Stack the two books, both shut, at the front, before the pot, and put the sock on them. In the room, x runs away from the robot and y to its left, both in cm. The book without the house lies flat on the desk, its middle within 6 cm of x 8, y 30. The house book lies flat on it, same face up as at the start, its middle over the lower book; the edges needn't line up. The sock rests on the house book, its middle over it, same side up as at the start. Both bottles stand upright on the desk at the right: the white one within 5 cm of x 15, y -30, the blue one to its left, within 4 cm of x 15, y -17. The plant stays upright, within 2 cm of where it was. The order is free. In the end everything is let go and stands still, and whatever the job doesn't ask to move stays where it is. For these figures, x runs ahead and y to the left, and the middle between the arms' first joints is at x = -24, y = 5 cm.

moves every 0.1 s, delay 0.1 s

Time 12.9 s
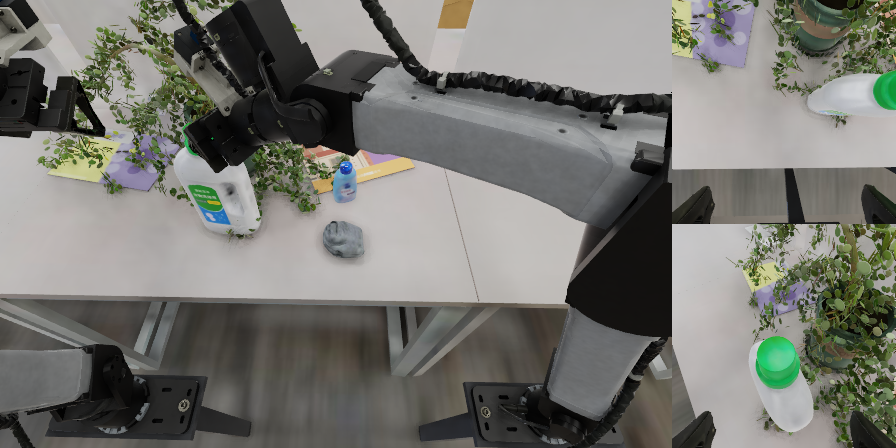C555 R455575345430552549557500582084 L412567333503590544600498499093

hold
hold
hold
R489508505
R477516509
R478516509
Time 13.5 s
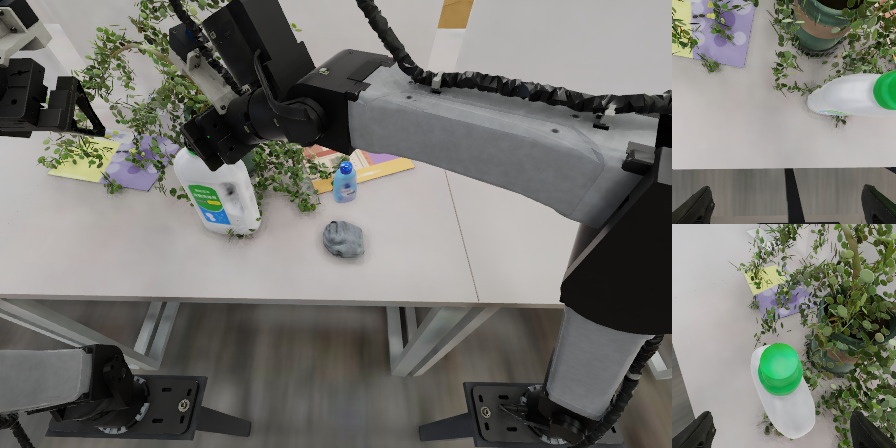C555 R452575346429551549557500582084 L412567333503590544600498499093

R479520511
R481516513
R483509515
R487510512
R493509508
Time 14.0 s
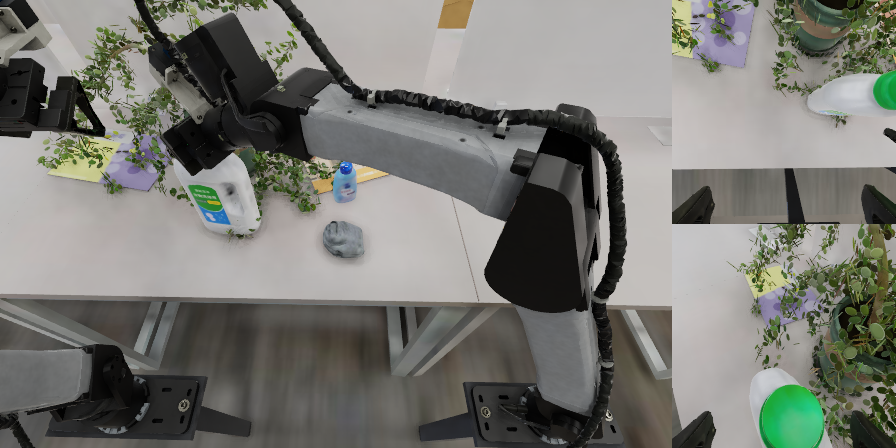C555 R443582350429552548556500583084 L412567333503590544600498499093

R497505506
R500503504
R502502502
R502503502
R502503502
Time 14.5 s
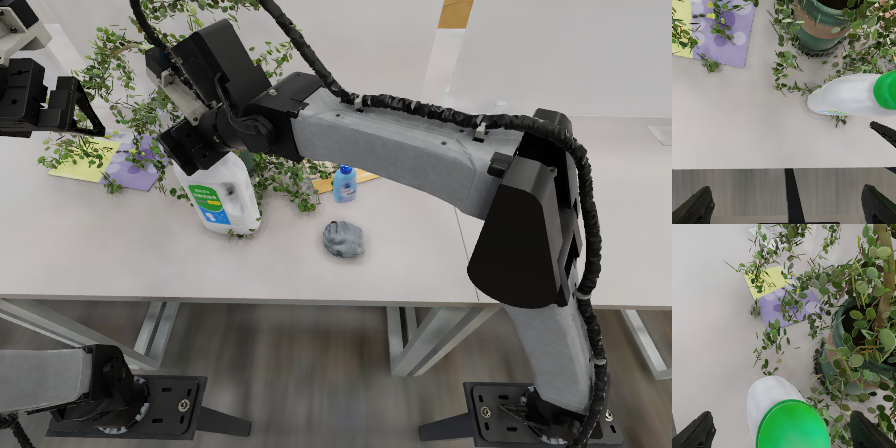C555 R441583351429551548556500583084 L412567333503590544600498499093

R502503502499502499460
R502503502499501499460
R502503502499501499460
R501504500498501499460
R501505500498500499460
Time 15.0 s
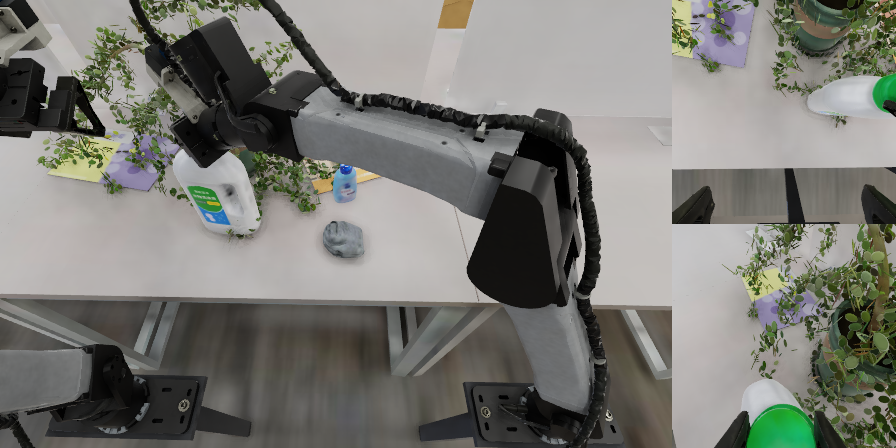C555 R442582352430551550557499582034 L412567333503590544600498499093

R501506499498500499466
R501506499498500499466
R502506499498500499466
R502498499
R502490499
R505477499
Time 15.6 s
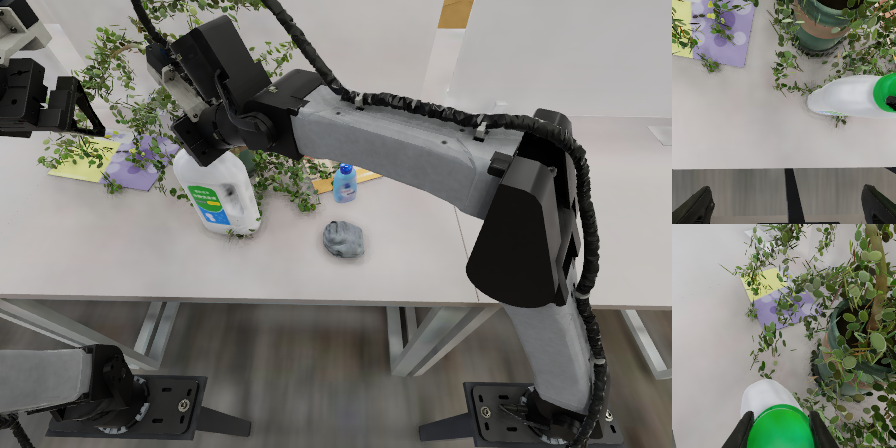C555 R442582352430552549558500582034 L412567333503590544600498499093

R509464498
R509465497
R507466498502499503490
R503467500505499505490
R501467502505499506490
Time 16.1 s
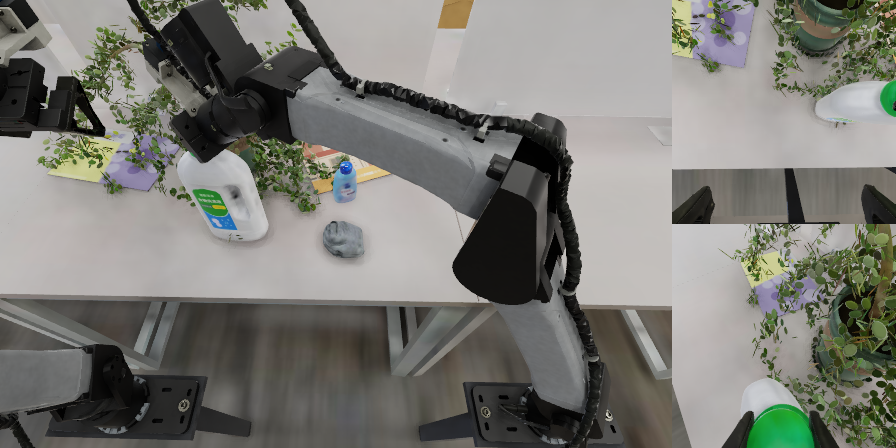C555 R443582351433559546557500582034 L412567333503590544600498499093

R501466502506500507490
R501466502506500507490
R500467503506500507490
R500468503506500507490
R500468502506500507490
R499469502506500507490
R499469502506500507490
R513466498505503507490
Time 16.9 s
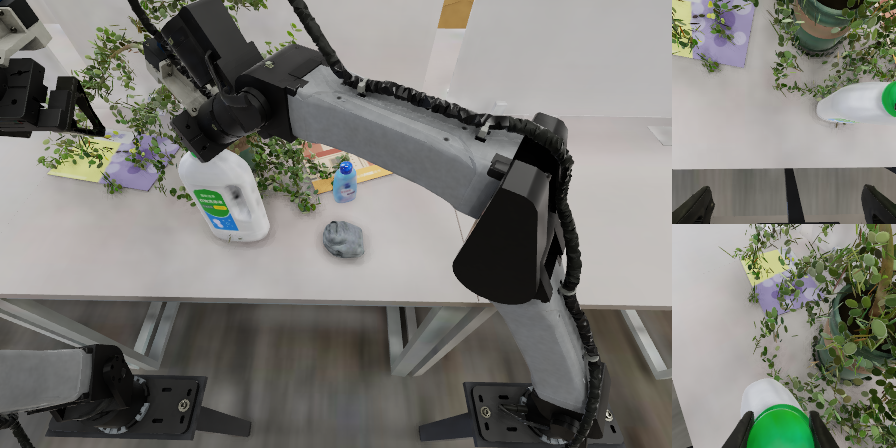C555 R444582351434559545557500582034 L412567333503590544600498499093

R527464494505506507490
R539465490504509506490
R530472494504508505490
R528482498503509505490
R529493500502510504490
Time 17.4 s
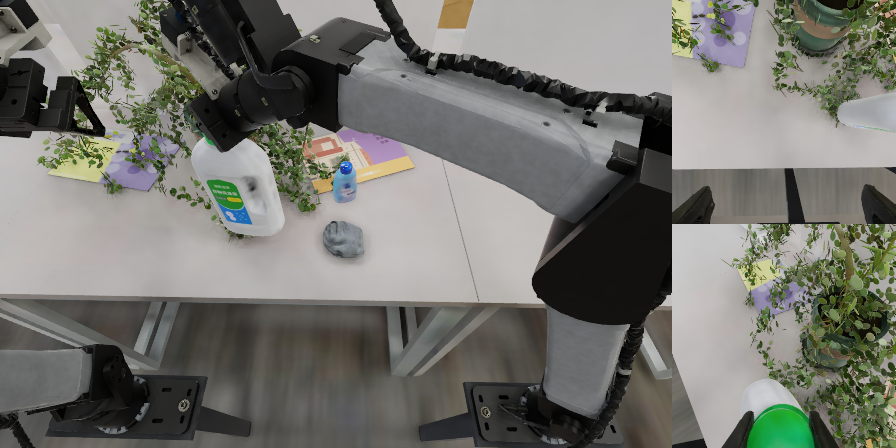C555 R456569346433554551560499580034 L412567333503590544600498499093

R537502498500512502490
R528503500500510501490
R530497502501510502490
R532494503501511503490
R540497501501512503490
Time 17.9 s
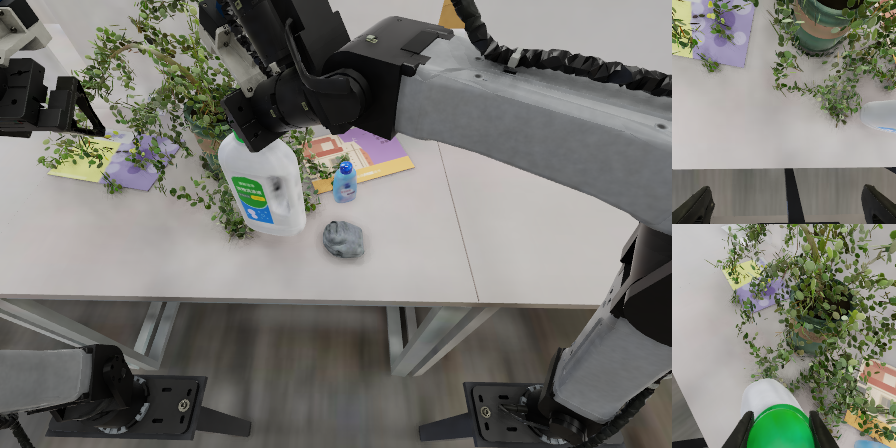C555 R469568343439555557567499574034 L412567333503590544600498499093

R531499503501510502490
R531501504501510502490
R532503505501511502490
R539507504499512501490
R530507505499510501490
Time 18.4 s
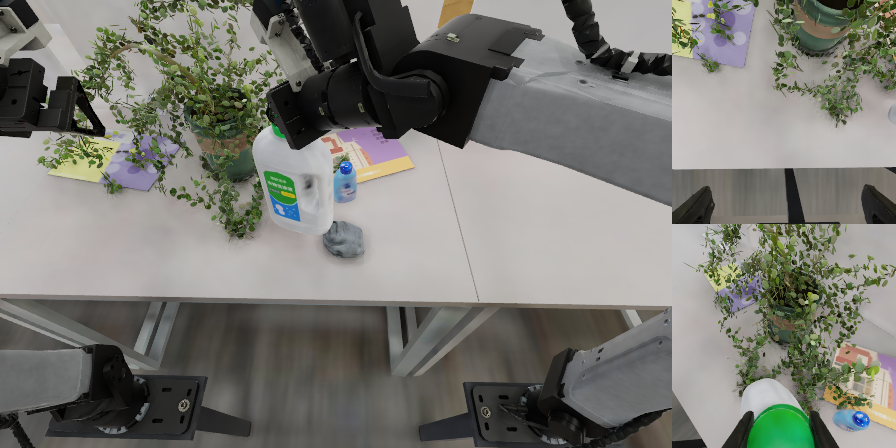C555 R484565342444553563574499567034 L412567333503590544600498499093

R532505506500511501490
R534508506500513500490
R541512505499514500490
R531512507499512500490
R533512508499513499490
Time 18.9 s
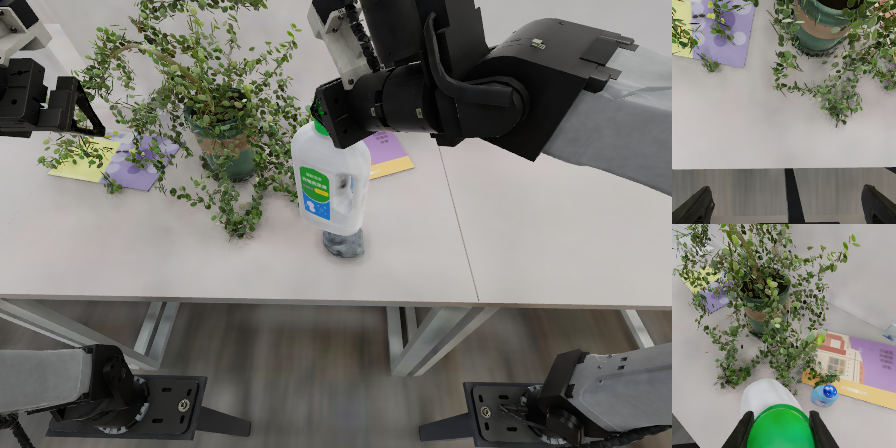C555 R499563342451552570582500557034 L412567333503590544600498499093

R535513509499514499490
R541516509498515499490
R532516508498512499490
R534516509498513498490
R534517510498513498490
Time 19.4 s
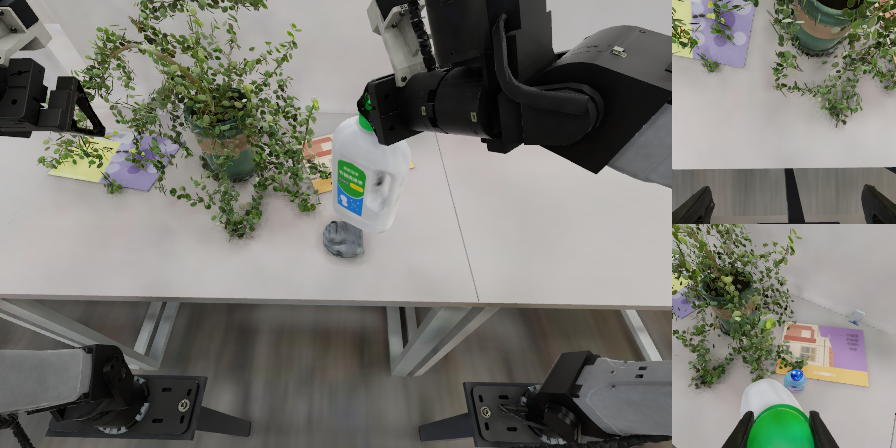C555 R513562344460550577589499546034 L412567333503590544600498499093

R540519510498513499490
R532519509497511498490
R533519510497511498490
R533519511498511498490
R538521511498512499490
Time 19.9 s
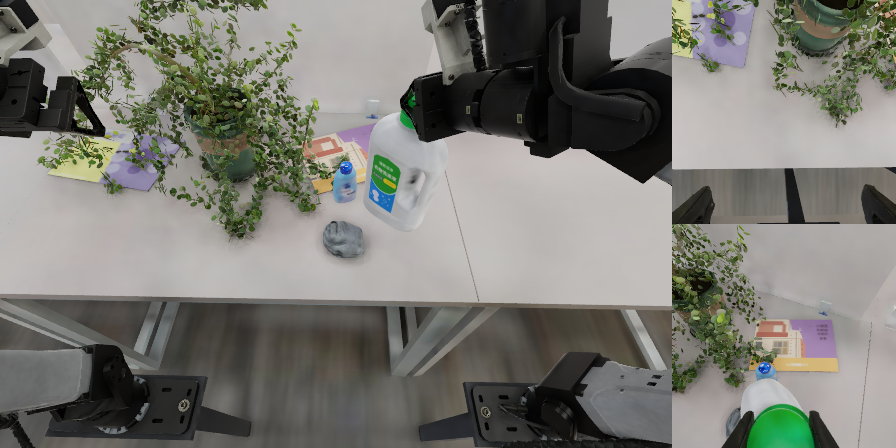C555 R528563345470551581594500535034 L412567333503590544600498499093

R529519510498510499490
R528517511498509499490
R529516512498508499490
R535519513498509499490
R528519512498508498490
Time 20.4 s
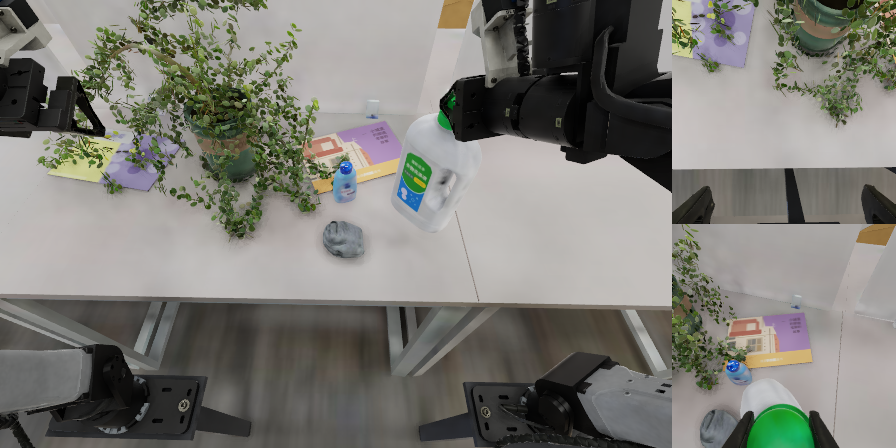C555 R544565347481551584598501521034 L412567333503590544600498499093

R527518512498507498490
R528518513498507499490
R535518514498508500490
R527517513499507499490
R527515514499506499490
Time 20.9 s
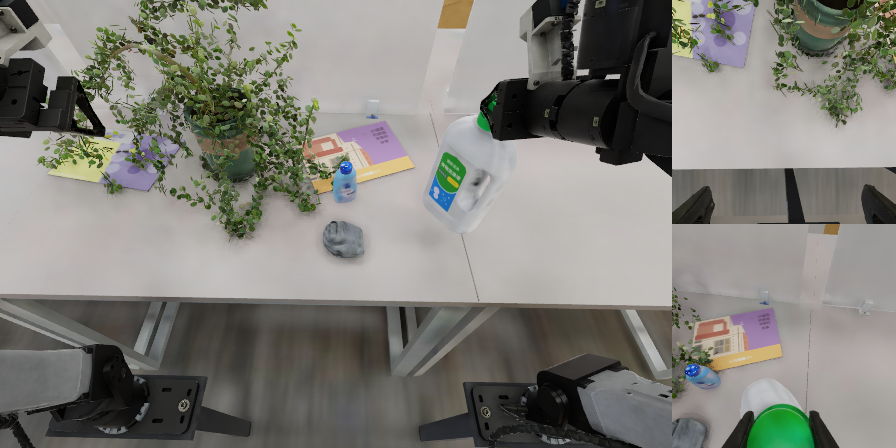C555 R560568349494552585600500508034 L412567333503590544600498499093

R527515515500506500490
R534515516500507501490
R527514515500506500490
R527513515500506500490
R528513516500506500490
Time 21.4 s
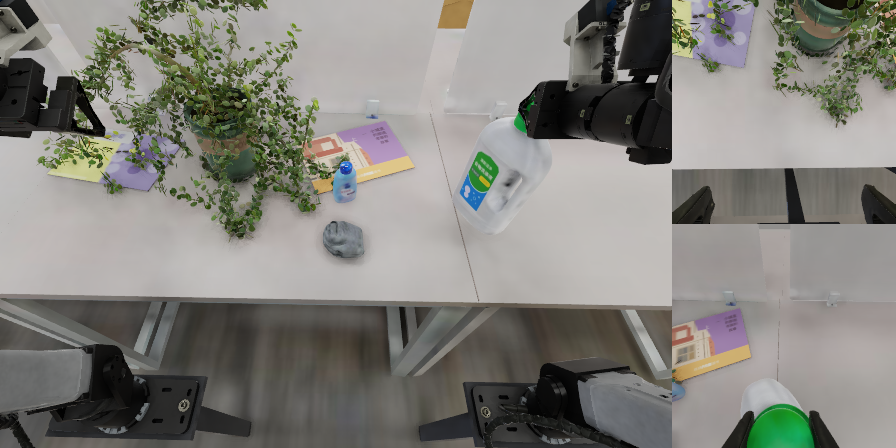C555 R573569351503553585600499497034 L412567333503590544600498499093

R534515518500507501490
R527515517500506500490
R528520519499506500490
R528525520498507500490
R529528521498507501490
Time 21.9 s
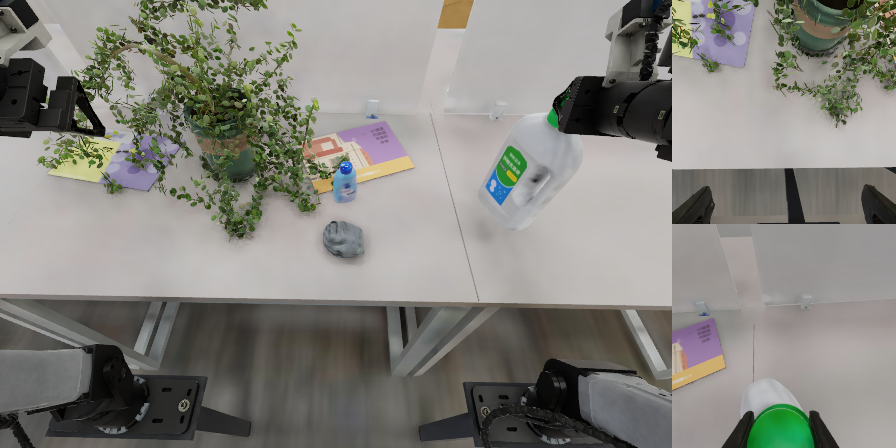C555 R585569353511551585599500487034 L412567333503590544600498499093

R528527519498507500490
R519529517498504500490
R511529516
R507530516
R506530515
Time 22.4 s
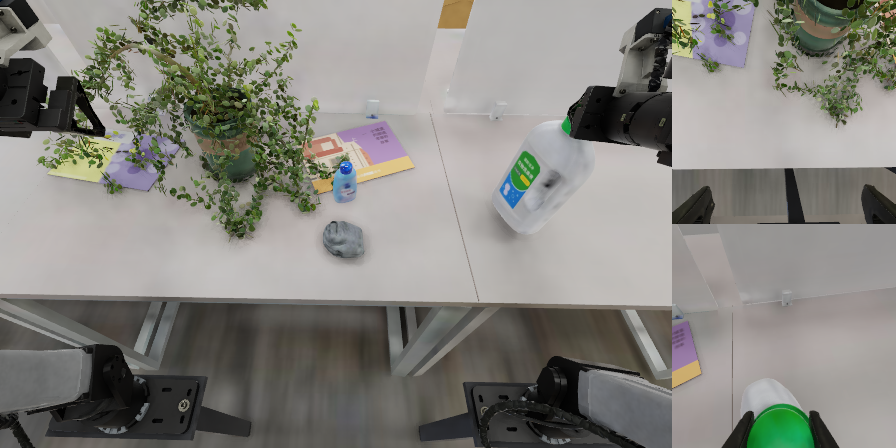C555 R594575354517552584598499480034 L412567333503590544600498499093

R505526515
R502523514
R501522513
R500524513
R500526512
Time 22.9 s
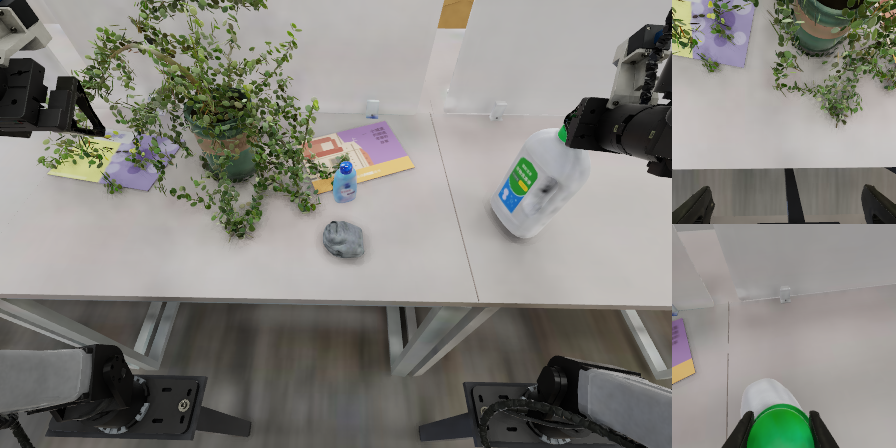C555 R595579355517552584598499480034 L412567333503590544600498499093

R500524511
R500521511
R500518511
R500516511
R500516511
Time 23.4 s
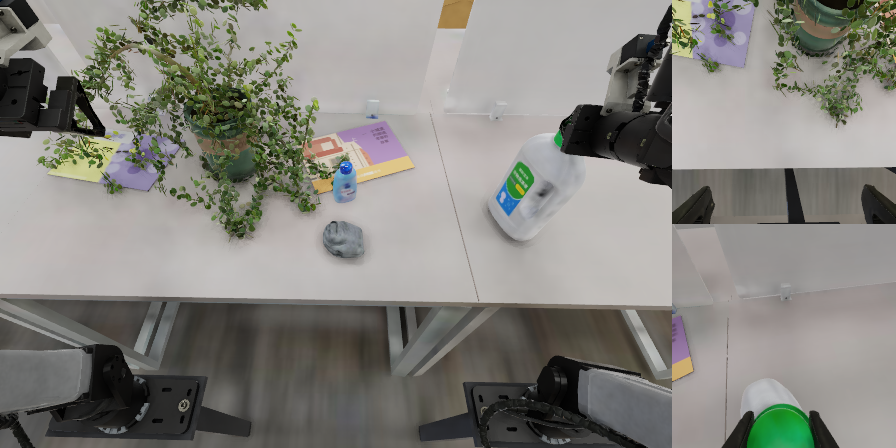C555 R595581355517552584598499480034 L412567333503590544600498499093

R500517511
R500516509
R500510505
R499510501
R499510499
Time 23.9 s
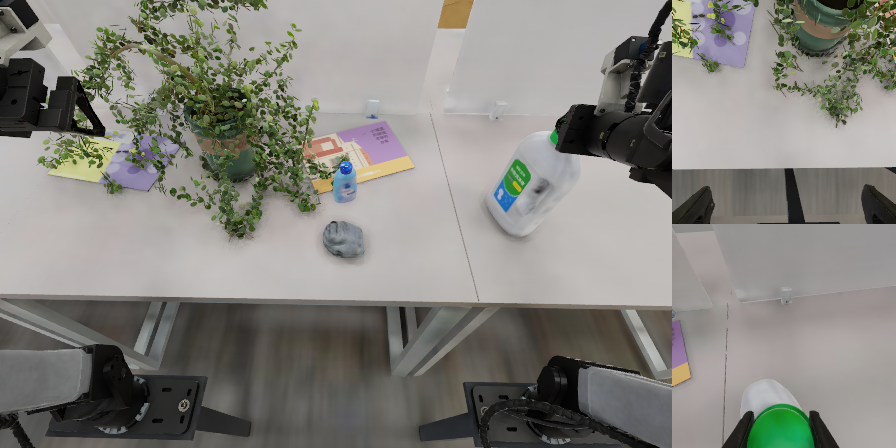C555 R595582358517550585598499481034 L412567333503590544600498499093

R499510498497500501490
R500509498497500501490
R499509497497500501490
R499509497496500501490
R499509497496500501490
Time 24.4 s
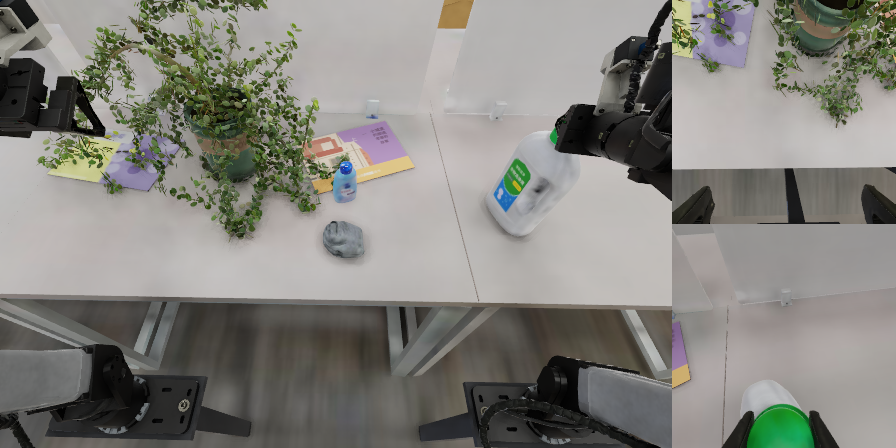C555 R595582359517549585598499481034 L412567333503590544600498499093

R499509497496500501490
R499509497496500501490
R499509497497500501490
R500509497497500501490
R500508497497500501490
R499508497497500501490
R498508497497500501490
R499508497497500501490
R500508497497500501490
R500508497497500501490
R499508497497500501490
R499508497497500501540
R499508497497500501540
R499507497497500501540
R500497500500500500517
R502488502503500499512
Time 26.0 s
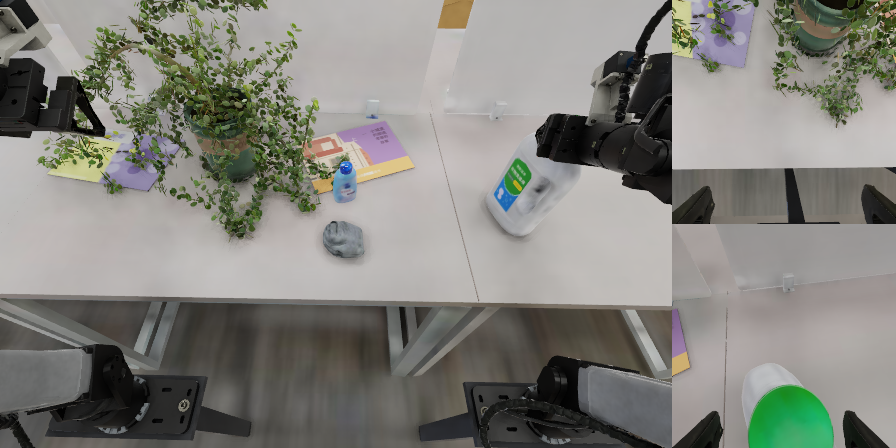C555 R594588357515555582598501481083 L412567333503590544600498499093

R502487503504500498505
R502487503504500498500
R502487503504500498500
R502487503504500498500
R501478497503500498500
R499471490503501499500
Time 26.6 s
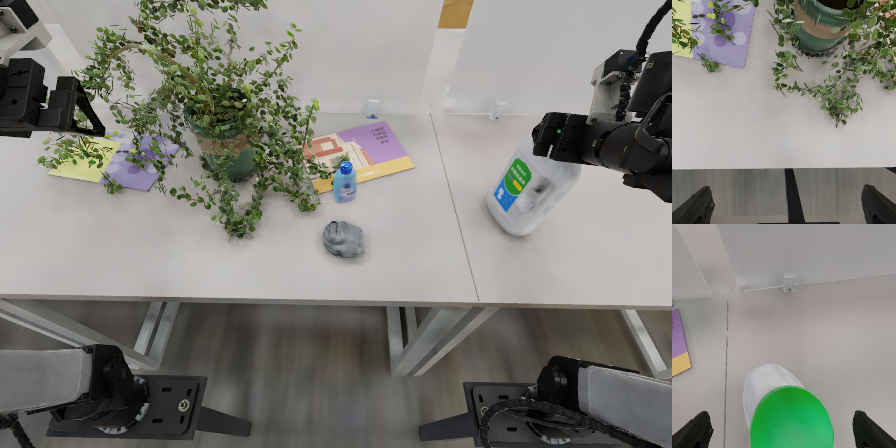C555 R594586358515554583598501481088 L412567333503590544600498499093

R497459479
R495456470
R477475467495495500500
R459499467491491500500
R441531472487486500500
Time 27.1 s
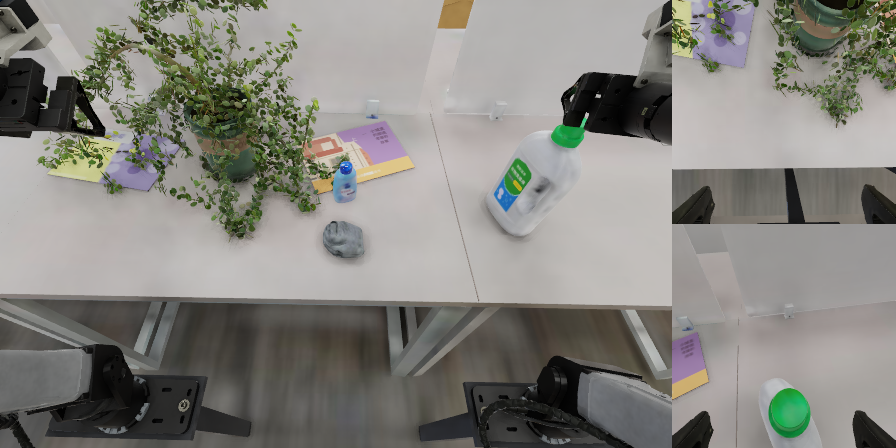C555 R589566350513546588599500486088 L412567333503590544600498499093

R433548477486484499500
R434560487486487499500
R437562495488490499500
R440558505491493499500
R442555513494495499500
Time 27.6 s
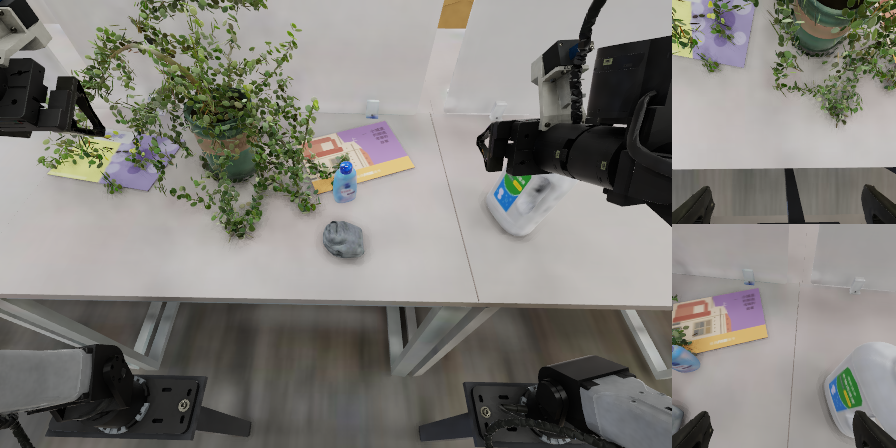C555 R558583344491558581599499512088 L412567333503590544600498499093

R443551519496494499500
R442548522498493500500
R442547524499492500500
R439546525499491500500
R438546525499491501505
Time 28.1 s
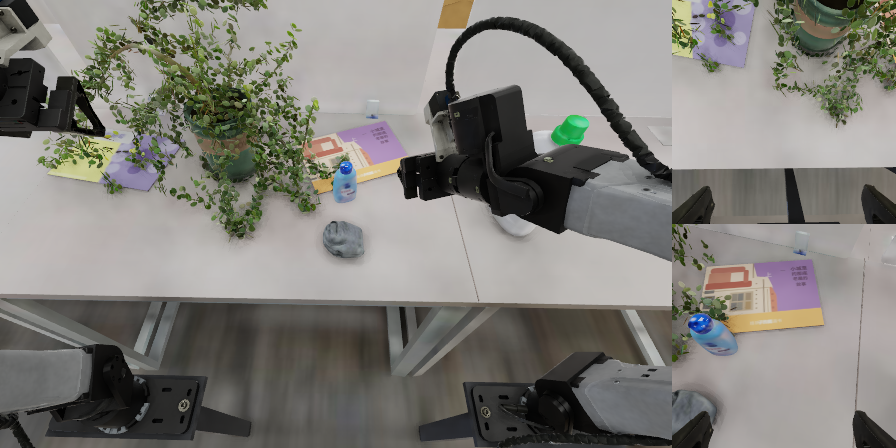C555 R533604352480565573596498528088 L412567333503590544600498499093

R437542527500491501505
R441532527502492503500
R445526524502493503500
R460518517502495503500
R471514511501496503500
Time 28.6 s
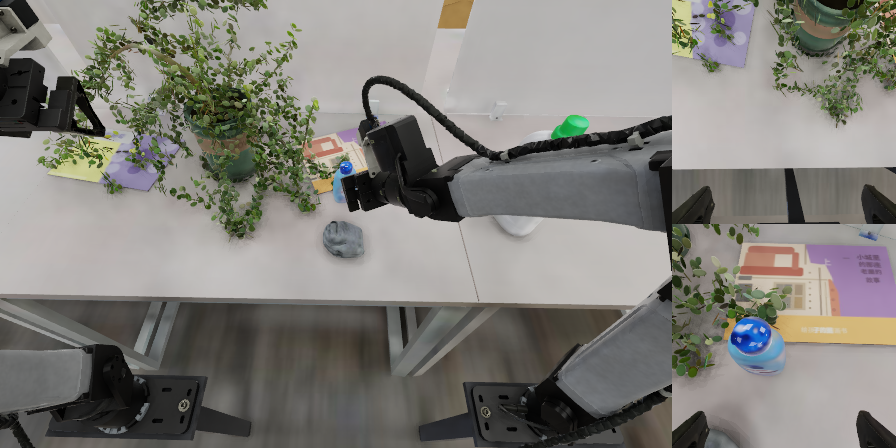C555 R511619361473567569592498538092 L412567333503590544600498499093

R485509505
R492508501
R495507499
R496508498
R496509497
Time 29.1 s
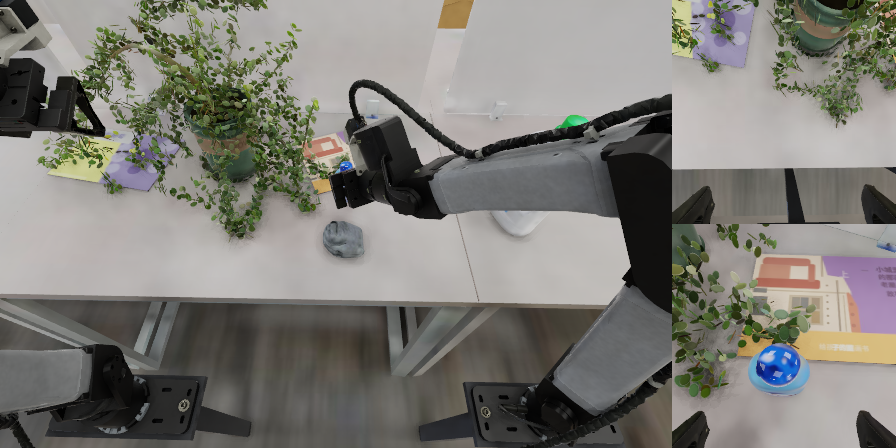C555 R508619363470565570592500540092 L412567333503590544600498499093

R497509498
R497509498
R498506498
R499503499
hold
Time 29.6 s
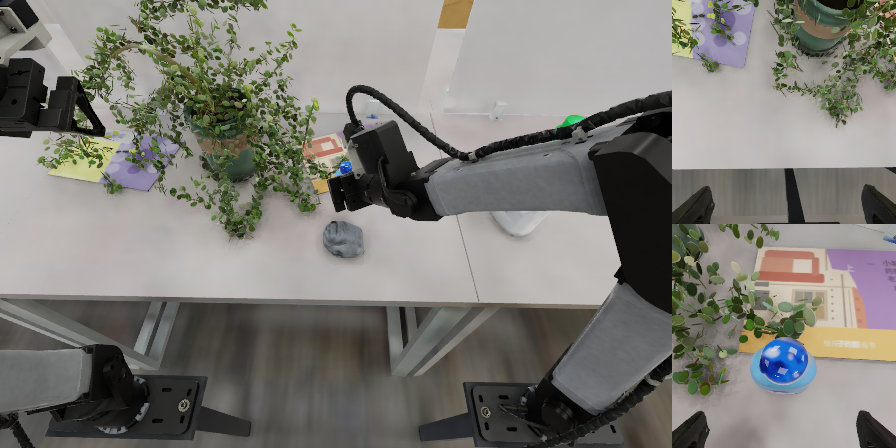C555 R508622362470566569592500540092 L412567333503590544600498499093

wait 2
R497510507
R493520515
R490527522
R491527526
R493517523
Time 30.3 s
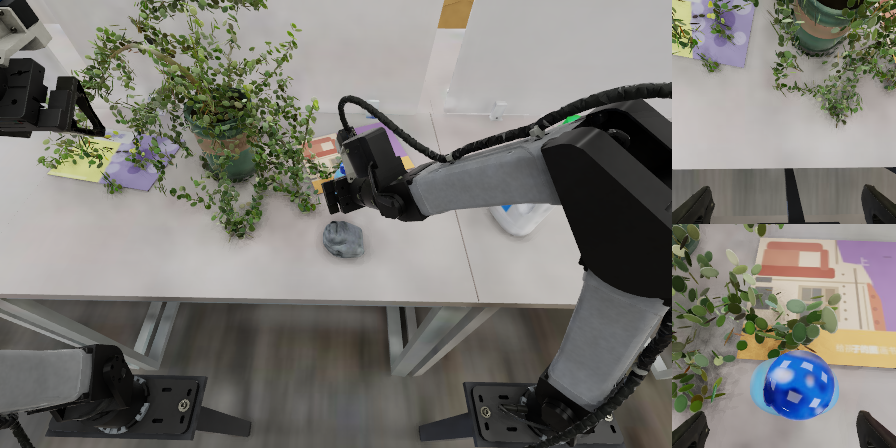C555 R504630366470568567591500541092 L412567333503590544600498499093

R495508521
R499502515
R501501511
R504502507
R505502505
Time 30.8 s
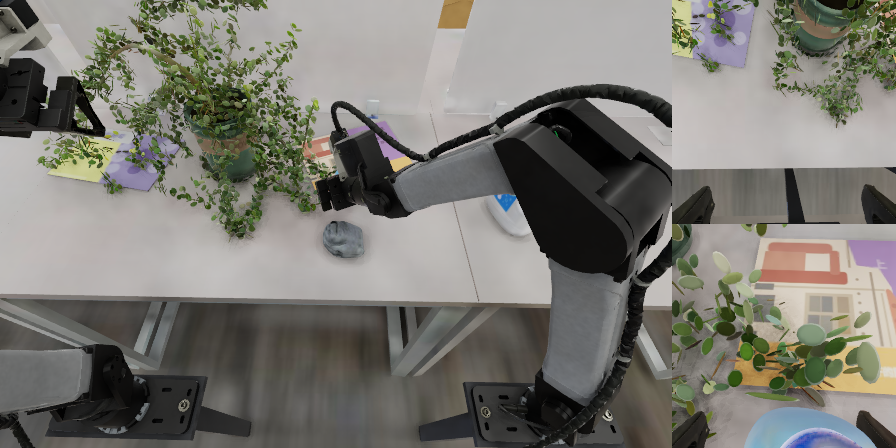C555 R501632371469566568591501540092 L412567333503590544600498499093

R505502504
R505502503
R505502503500500498495
R505502503500501498495
R505502503500501498491
R504502502500500498491
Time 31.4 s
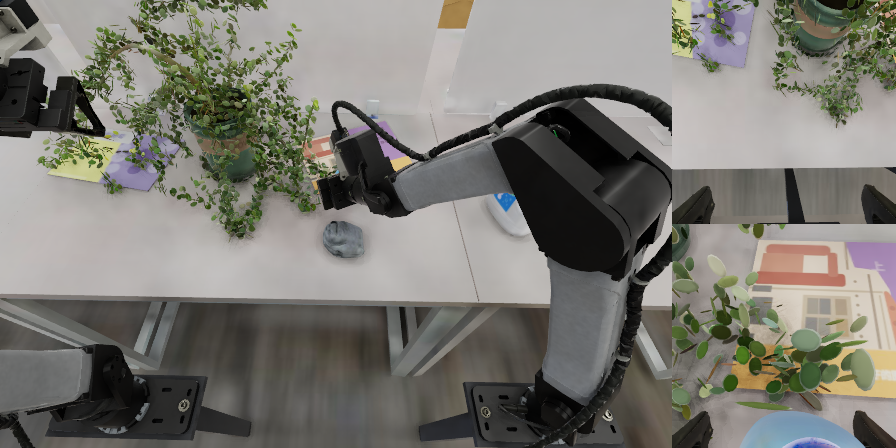C555 R502632372469566569592501540085 L412567333503590544600498499093

R503502500500500499491
R502501500500500499491
R501501499499500499491
R501501499499500500491
R501501499499501500491
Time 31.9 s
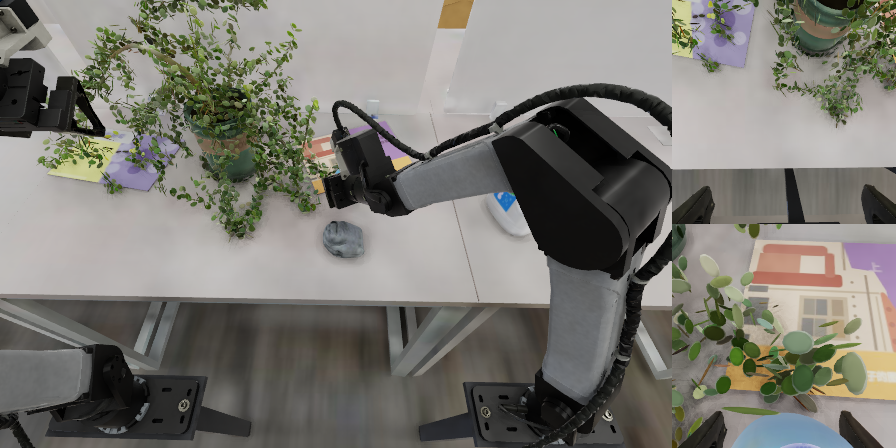C555 R502633372470566569591500541068 L412567333503590544600498499093

R501501499500501500491
R501501499500500500491
R500501499500500500491
R500501499499500500491
R500501499499500500491
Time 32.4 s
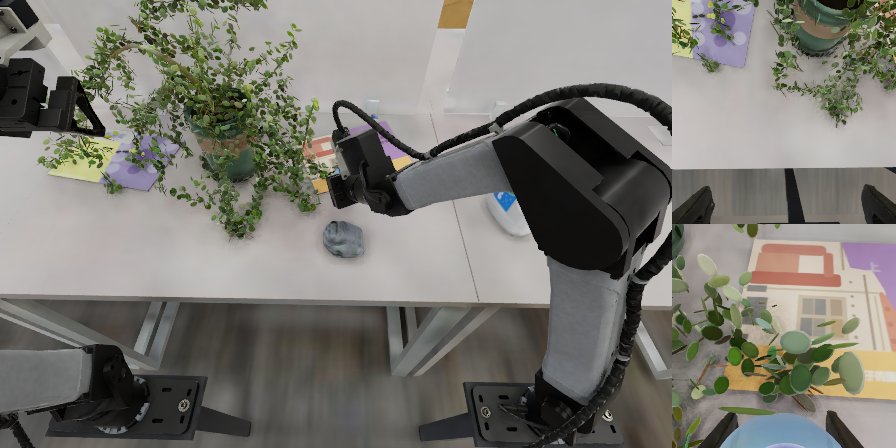C555 R502633373470566569592500540054 L412567333503590544600498499093

R500501499499500500495
R500501499500500500495
R500493499500500500495
R501485498500500500506
R504472498
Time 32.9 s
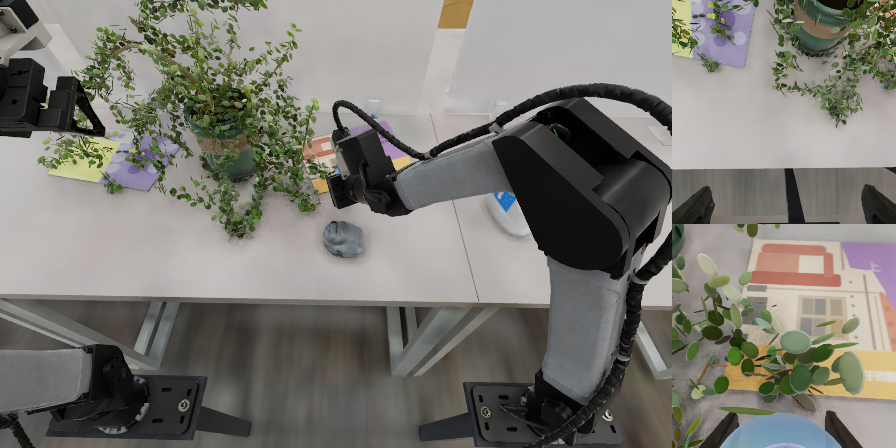C555 R502633373470566569592500540054 L412567333503590544600498499093

R507460497
R506460498
R502462503503500503500
R498468505505500504500
R497475504504499503500
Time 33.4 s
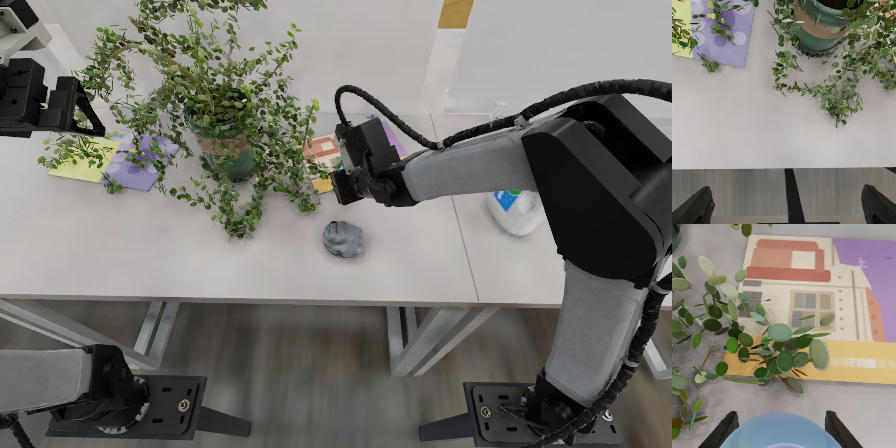C555 R505629370473570566592498540054 L412567333503590544600498499093

R497476504505499503500
R496474505505499504500
R496475506506500504500
R496480506505500503500
R497488505503500502500
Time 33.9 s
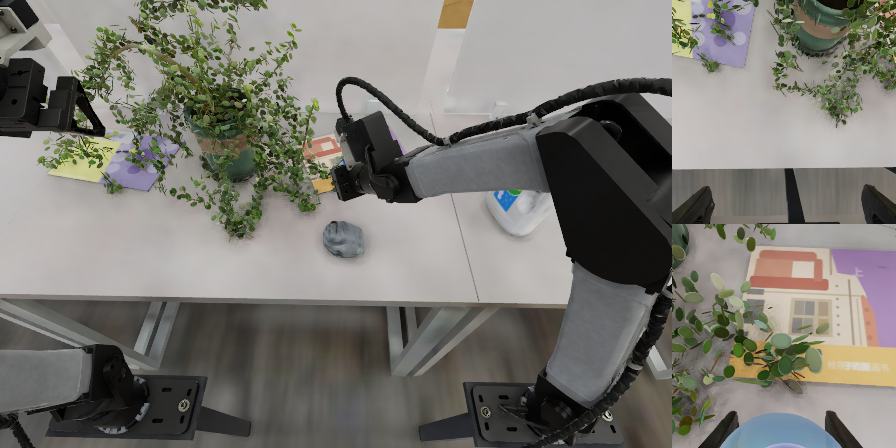C555 R505624371471568568592499540054 L412567333503590544600498499093

R498496503
hold
hold
hold
hold
hold
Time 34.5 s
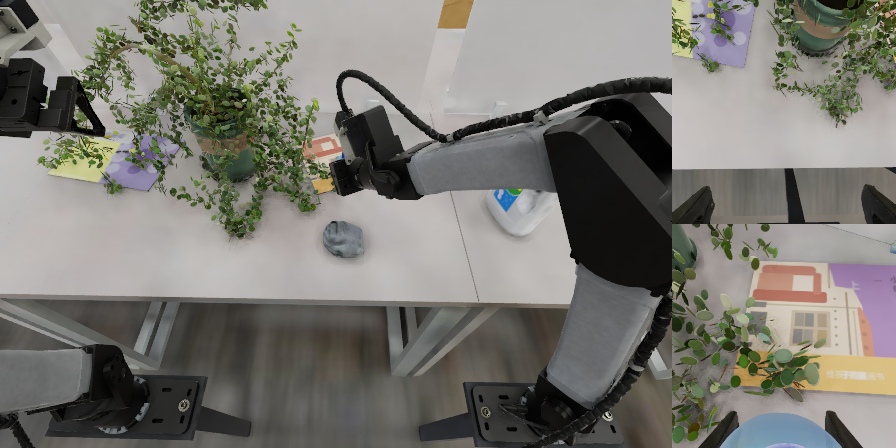C555 R504622372470566569592500540054 L412567333503590544600498499093

R501502500
R501502500
R515503496500502500500
R530503492500503500500
R541504488499505499500
R544501487499505500500
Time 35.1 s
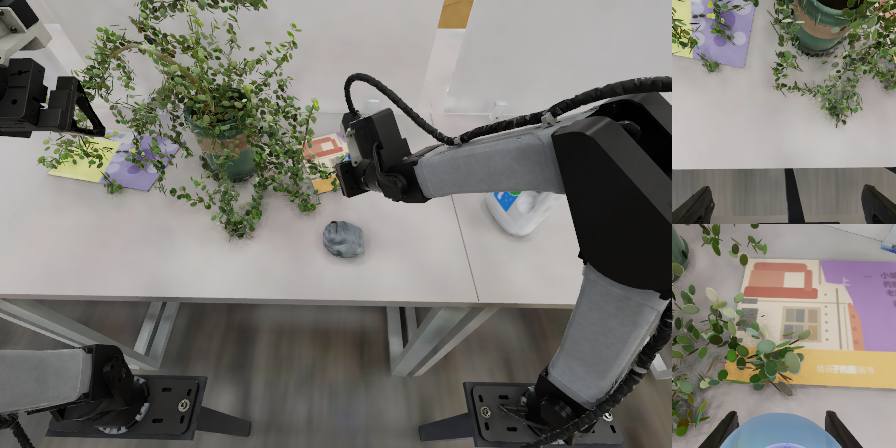C555 R512623370473567569593499537054 L412567333503590544600498499093

R541499487500504500500
R539501486500503500500
R540503486500503500500
R540504486500504500500
R539505485500504500500
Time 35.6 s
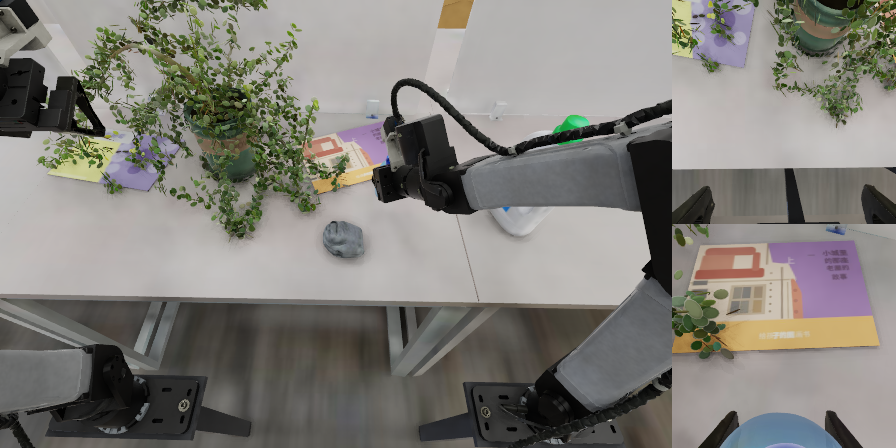C555 R529622366478566572596499529054 L412567333503590544600498499093

R539504485500503500500
R539504485499503500500
R539504486499503500500
R537508485499503500500
R534512485499502500500
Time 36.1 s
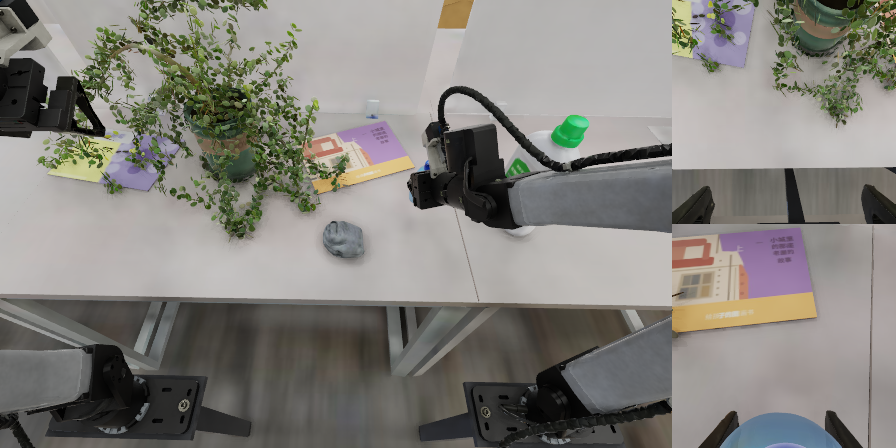C555 R547622362485565574598499521054 L412567333503590544600498499093

R529515485498501500500
R519513489498500500500
R510515492
R503517493
R502520493
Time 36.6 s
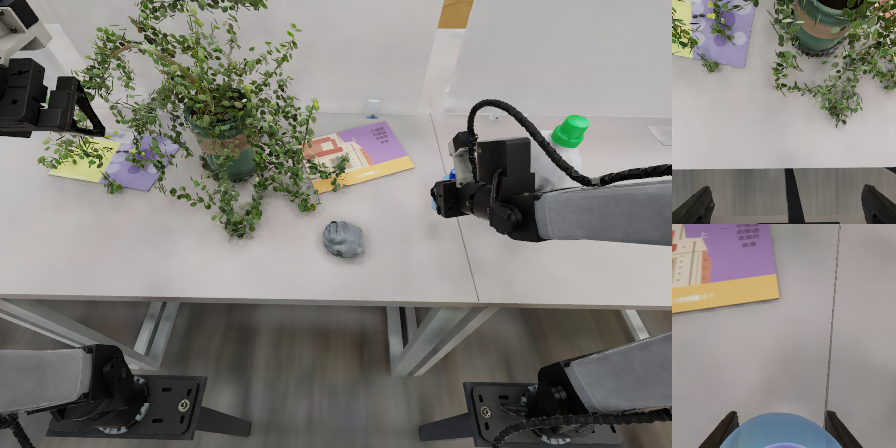C555 R556625360487565575598499518054 L412567333503590544600498499093

R502522493
R501521494497499501500
R500522494497499501500
R499522494497499500500
R499523494496499500500
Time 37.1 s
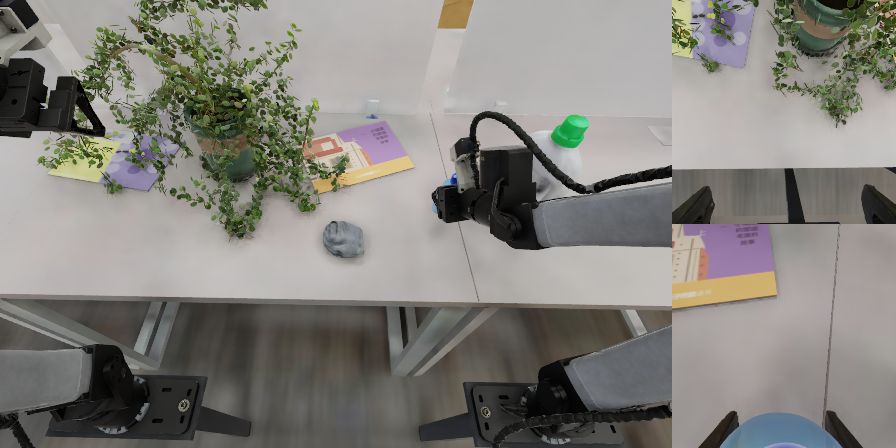C555 R557627360487563576598499518054 L412567333503590544600498499093

R500524493496499500500
R500521493496499500500
R500519492496499500500
R499516493496499500500
R499515492496499500500
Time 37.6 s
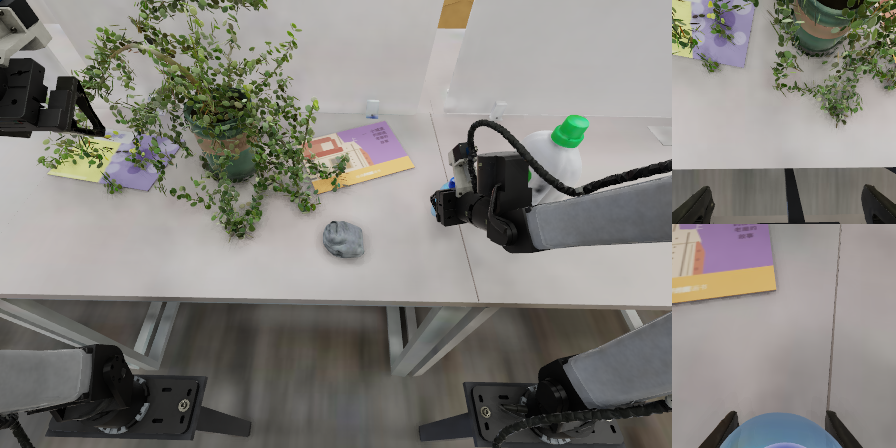C555 R557629360486563576598499518054 L412567333503590544600498499093

R499516492495499500500
R499517491495499500500
R500515492495499500500
R500510494497499500500
R500503498
